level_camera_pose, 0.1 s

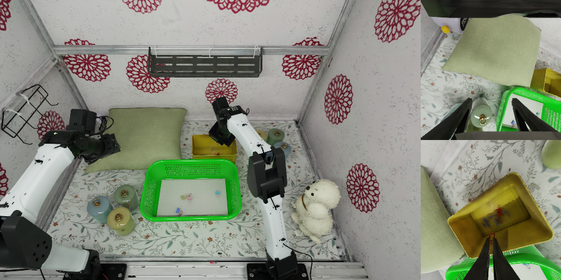R 42 720 635, -14 93 34, 81 31 -50, 6. L -370 628 505, 2 84 55, 91 -24 33, 70. Camera 861, 0 75 67, 100 -1 0
R510680409486593534581531450006 L408657376502584555591476533070

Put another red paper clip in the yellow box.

R510682413485591539583533454023
